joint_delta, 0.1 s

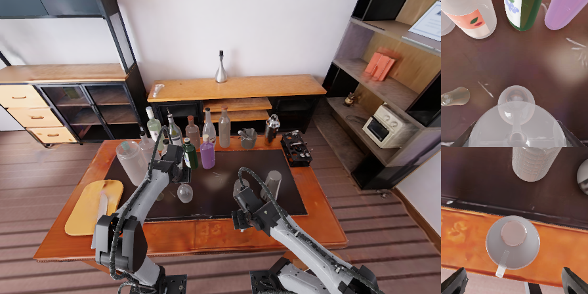R joints 34 60 48 -55 10 22, 208 -124 137, 41 7 -91, 17 -99 0, 93. L joints -12 92 79 -48 -5 -11, 392 161 177, 49 -1 -87, -1 -100 1, 70. Camera -102 -6 872, 70 -3 -72, -4 -100 0

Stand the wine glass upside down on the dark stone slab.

R494509487523497494501 L499501501494495500523
